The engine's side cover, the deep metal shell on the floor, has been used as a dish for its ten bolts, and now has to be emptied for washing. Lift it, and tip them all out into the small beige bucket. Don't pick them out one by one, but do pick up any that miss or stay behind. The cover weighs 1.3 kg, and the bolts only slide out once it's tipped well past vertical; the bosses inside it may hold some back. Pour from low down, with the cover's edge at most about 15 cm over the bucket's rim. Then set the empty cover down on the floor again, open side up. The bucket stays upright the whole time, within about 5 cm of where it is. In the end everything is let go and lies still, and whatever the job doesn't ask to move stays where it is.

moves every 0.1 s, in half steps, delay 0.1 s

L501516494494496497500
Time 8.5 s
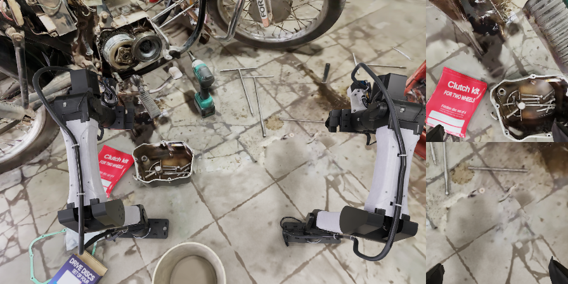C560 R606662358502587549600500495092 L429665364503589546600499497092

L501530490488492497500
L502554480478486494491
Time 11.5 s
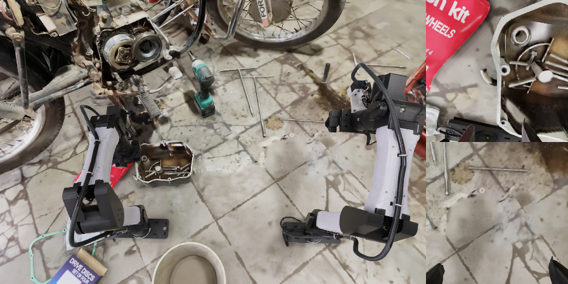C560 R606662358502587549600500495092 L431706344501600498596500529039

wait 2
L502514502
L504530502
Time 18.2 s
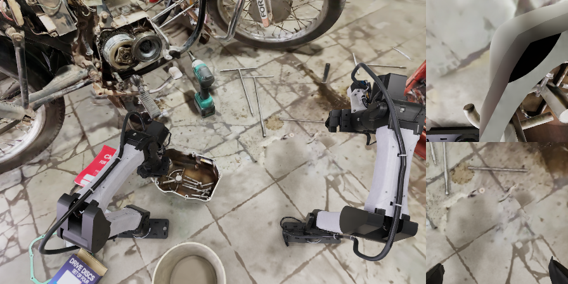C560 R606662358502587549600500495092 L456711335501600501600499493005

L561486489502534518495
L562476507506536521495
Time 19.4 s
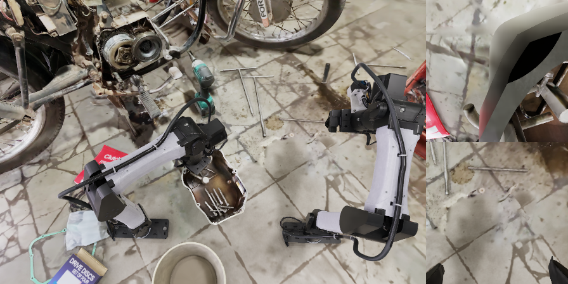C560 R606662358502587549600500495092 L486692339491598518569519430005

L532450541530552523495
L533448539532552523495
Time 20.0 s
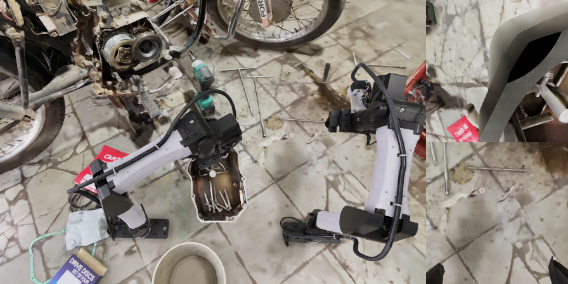C560 R606662358502587549600500495092 L498678342501594534535532412005

L526436518539546517495
L527434514539544515495
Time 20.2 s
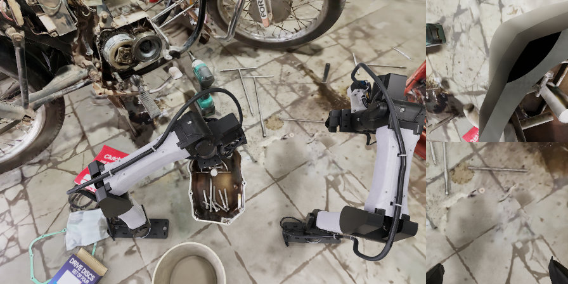C560 R606662358502587549600500495092 L501672341506592539522537410005

L525434508541544514495
L524432504541542512495
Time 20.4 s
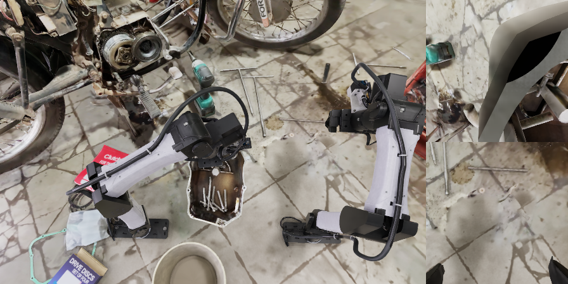C560 R606662358502587549600500495092 L504667340513590542509541409005

L520428498541540508495
L519420494544540502495
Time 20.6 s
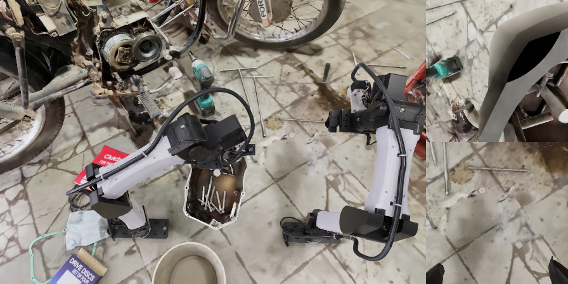C560 R606662358502587549600500495092 L507662337519588544496545411005

L513418487542538500495
L508414483543538496495
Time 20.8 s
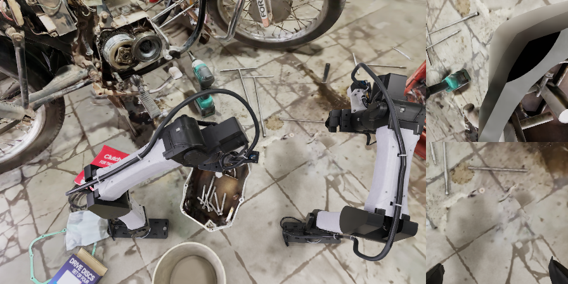C560 R606662358502587549600500495092 L510658333526586544484549414005

L504406476543536490495
L500404472541534486495
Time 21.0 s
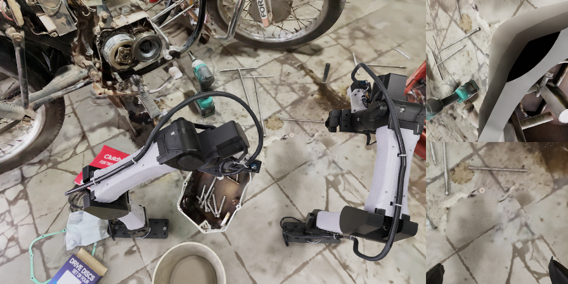C560 R606662358502587549600500495092 L513654329534583544473553420005

L501406468540534481495
L501410466538532479495
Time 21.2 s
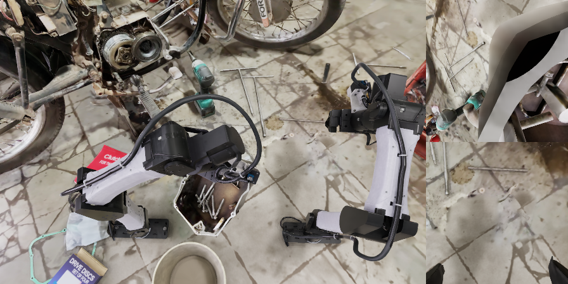C560 R606662358502587549600500495092 L514648324543580542464558427005

L501416462536532479495
L502420458532530479495
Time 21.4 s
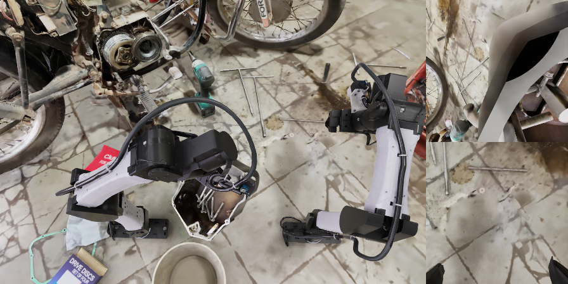C560 R606662358502587549600500495092 L514642318553576539457563435005

L502426456530528477495
L502430454528528474495
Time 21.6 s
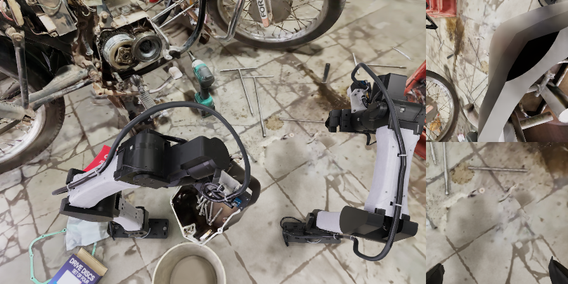C560 R606662358502587549600500495092 L515638312561572533451567444005

L502444480524512478495
L500452480520510478495
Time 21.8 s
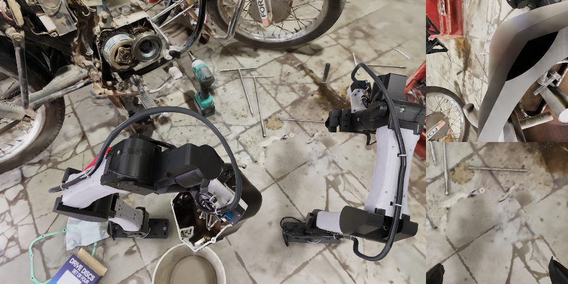C560 R606662358502587549600500495092 L515634305568568526447571453005

L502456472520512476495
L505462484518506478495
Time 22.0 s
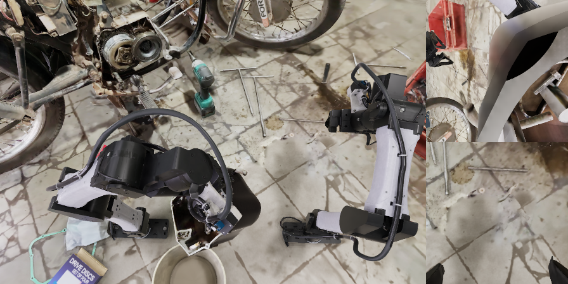C560 R606662358502587549600500495092 L515631300573565521446574459005

L502470476516508479495
L503480466516512481495
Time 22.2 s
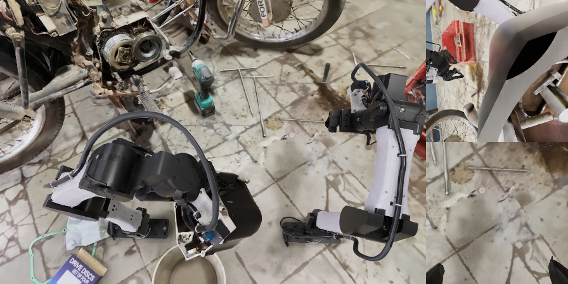C560 R606662358502587549600500495092 L514628295579560514447577465005

L510486481515504485495
L510484473512506483495
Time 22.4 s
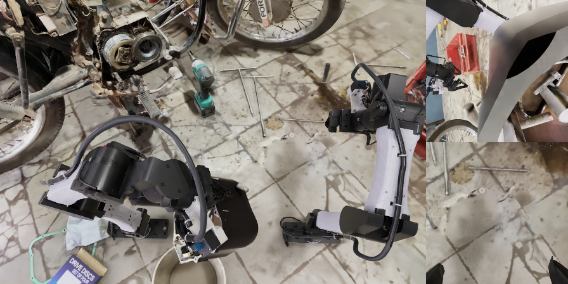C560 R606662358502587549600500495092 L513627290582557507447579471005

L511484465510512479495
L512484479510504481496
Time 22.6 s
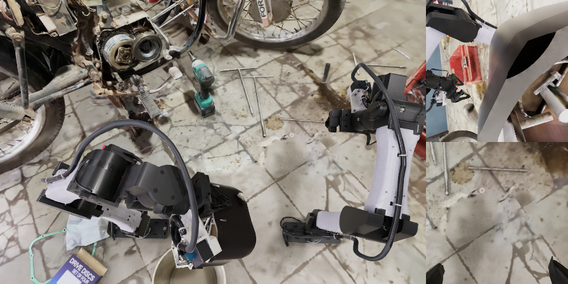C560 R606662358502587549600500495092 L513626285583555501446581476005

L506484472506508478495
L505486462504512476495
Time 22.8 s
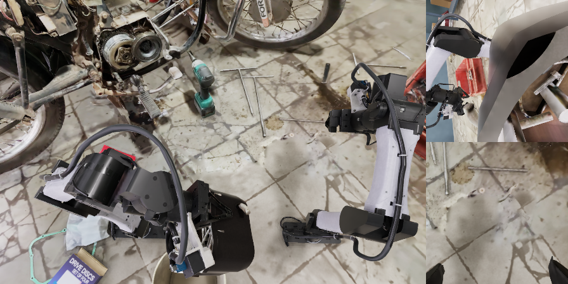C560 R606662358502587549600500495092 L513625280585552493448583481005

L510488477504504480496
L507490468502508480496
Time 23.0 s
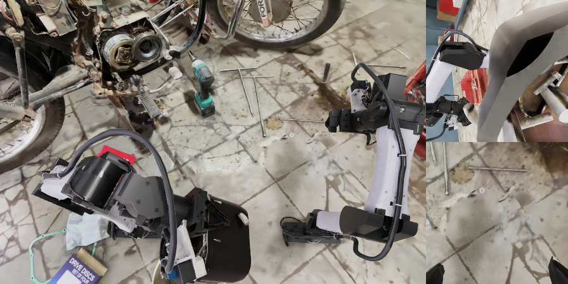C560 R606662358502587549600500495092 L512624275586548485450585486005

L508490461500512478496
L503490448498520474496
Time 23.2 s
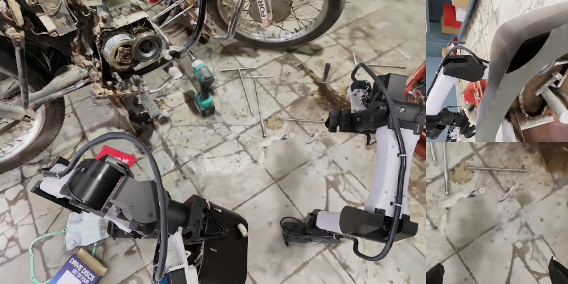C560 R606662358502587549600500495092 L511624270586546478451587490005

L499490440494524473496
L495492441492526473496
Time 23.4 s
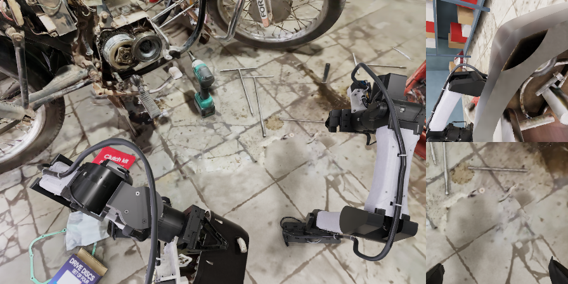C560 R606662358502587549600500495092 L510624264585541468455589494005

L493494443490526473496
L490496451486526473496
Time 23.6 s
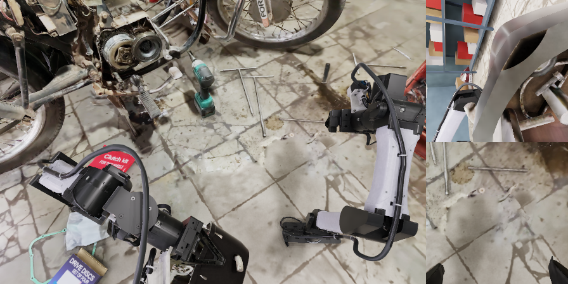C560 R606662358502587549600500495092 L508625257583535456460591497005

L488494455482526472496
L483492468477524470496
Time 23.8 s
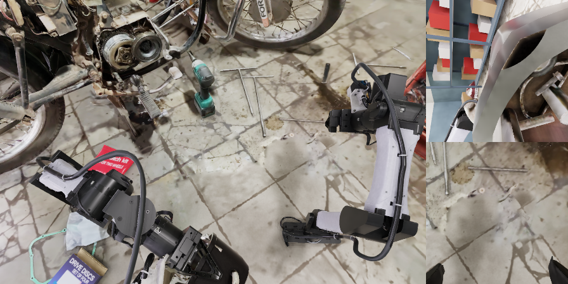C560 R606662358502587549600500495092 L506625252579529446465594499005

L478490478473522467496
L472486500467518465496
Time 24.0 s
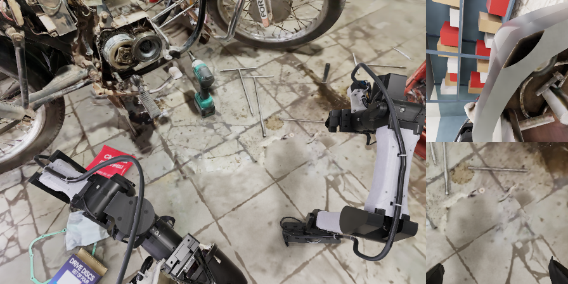C560 R606662358502587549600500495092 L504626247574521436471596498005

L470484521463512465496
L468482541459504464496
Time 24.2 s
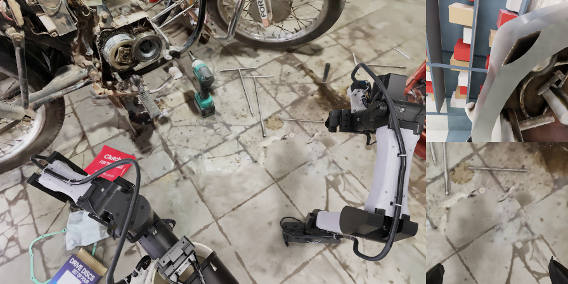C560 R606662358502587549600500495092 L501626246569509428480598493005

L467484551455500468496
L467486559452498472496
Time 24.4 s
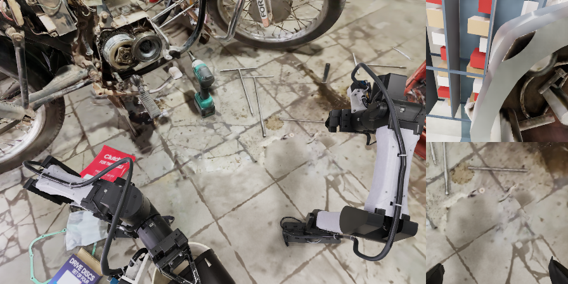C560 R606662358502587549600500495092 L497626248565494424492598485005

L470488566450498477496
L476490572447498481496
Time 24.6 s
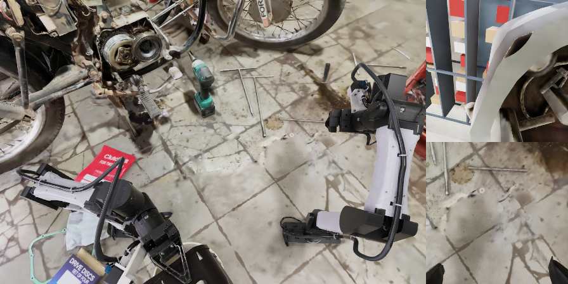C560 R606662358502587549600500495092 L492625252560479422503597476004

L483494575445496487496
L509500561451492504496
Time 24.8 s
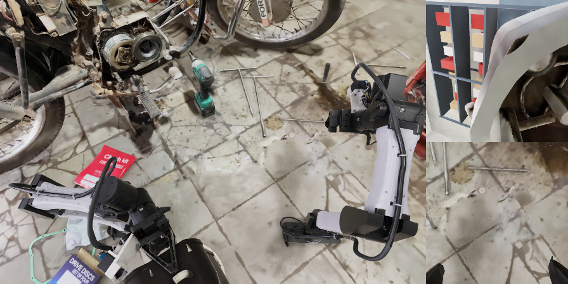C560 R606662358502587549600500495092 L485623256551465422515594468004

L527506561449492514496
L540504570443488513496
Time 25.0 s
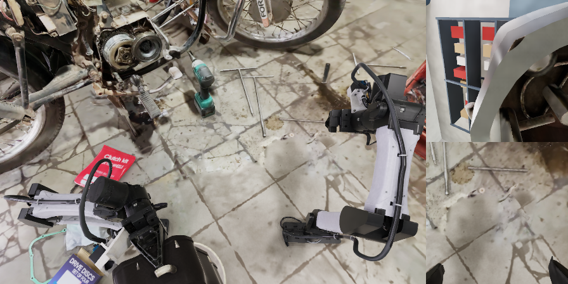C560 R606662358502587549600500495092 L479623257543460419518592465004

L549494583437478512496
L560486588432476518496
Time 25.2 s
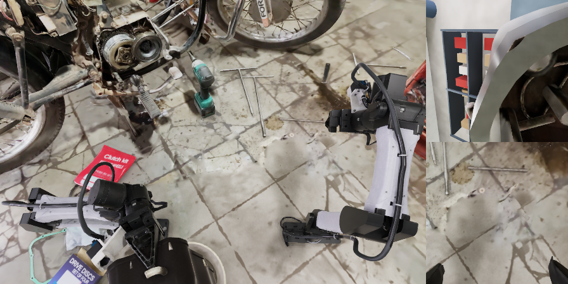C560 R606662358502587549600500495092 L476625257537459417520591464004

L564480588428474518496
L562470590426474516496
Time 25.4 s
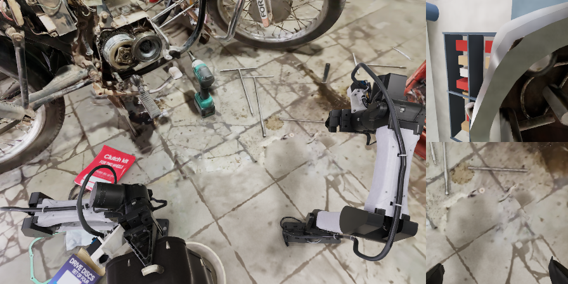C560 R606662358502587549600500495092 L474627258535458416520591463004

L564466592424472515496
L568462596420472515496
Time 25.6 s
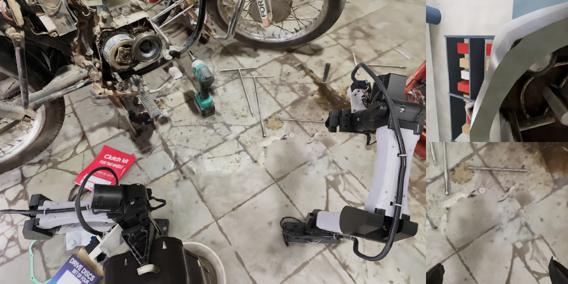C560 R606662358502587549600500495092 L472628258533457416520590462004

L567460600419472513496
L565456602417472511496
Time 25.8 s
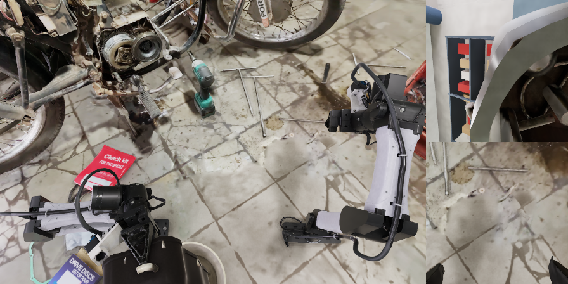C560 R606662358502587549600500495092 L471628258532457416521590462004

L568454598419472513496
L568452594419472513496
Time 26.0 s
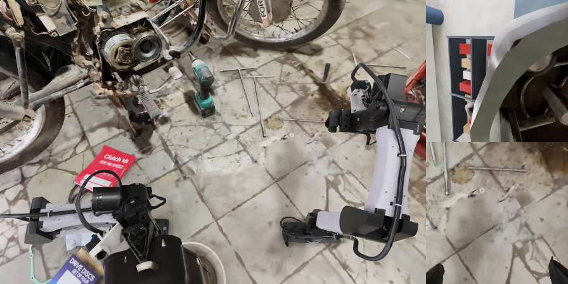C560 R606662358502587549600500495092 L471629259532456416521590461004

L566448594421472511496
L564448594421470509496
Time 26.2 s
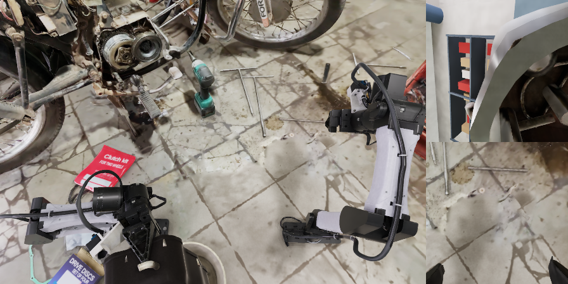C560 R606662358502587549600500495092 L472629259533456416519590461004

L564448594421470509496
L564448594421470509496
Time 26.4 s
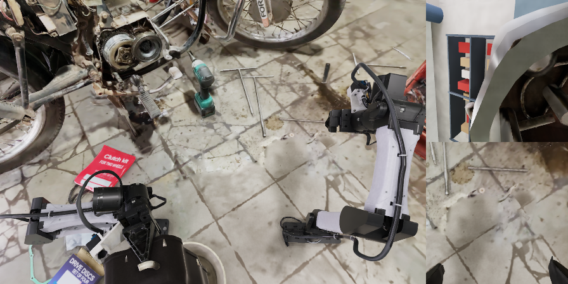C560 R606662358502587549600500495092 L472630259533456416518590460004

L558442592423470505496
L544430588428468500496
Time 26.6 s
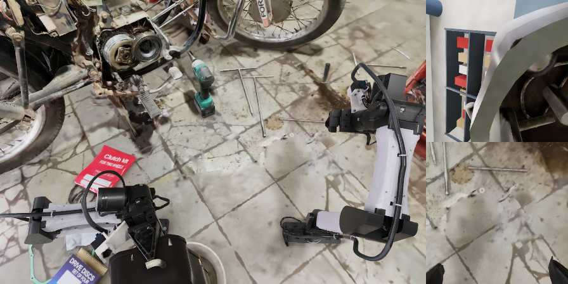C560 R606662358502587549600500495092 L475632260536456418514590458004

L531422583432468492496
L525424579437470490496
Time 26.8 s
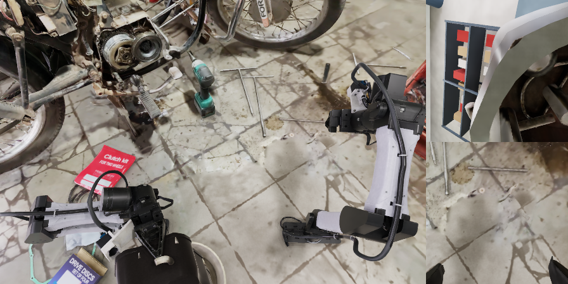C560 R606662358502587549600500495092 L478632261538454420511588454004

L522428574441470491496
L520434570445472491496
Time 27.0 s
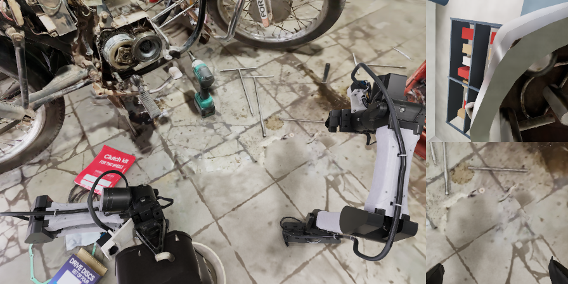C560 R606662358502587549600500495092 L478631263539450422512586451004

L520442566449474491496
L517446560455476492496
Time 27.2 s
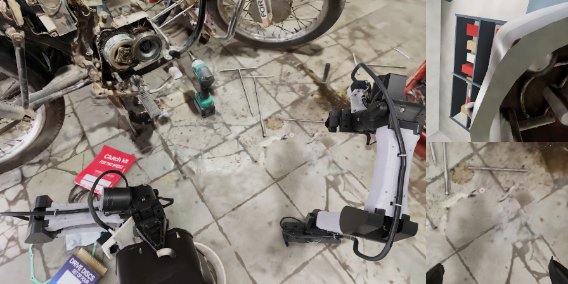C560 R606662358502587549600500495092 L479629264540447425513584448004

L515452554459478492496
L512458549464482493496
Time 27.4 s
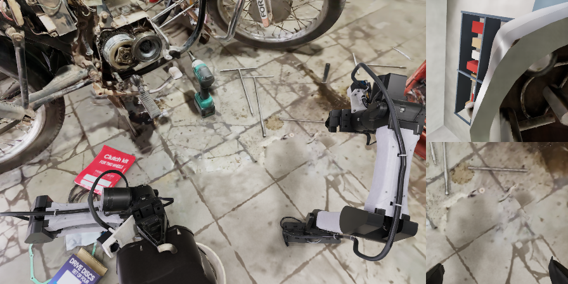C560 R606662358502587549600500495092 L479628265542444428515582445004

L510464543468482493496
L509470537472486494496
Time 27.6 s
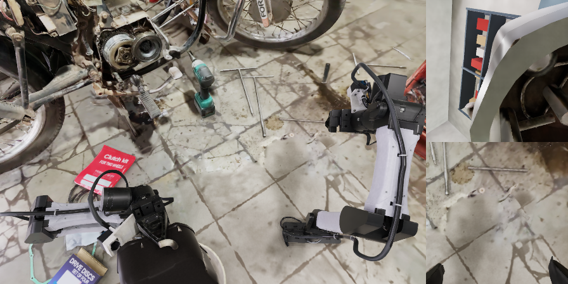C560 R606662358502587549600500495092 L480627267543441431517580442004

L507474533476488496496
L506480527482490496496
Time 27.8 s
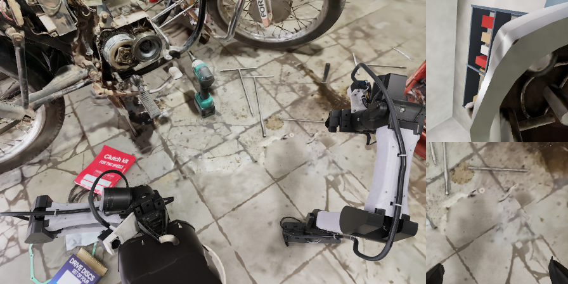C560 R606662358502587549600500495092 L480625268544438435518577439004

L504484520486492497496
L501488514490494497496
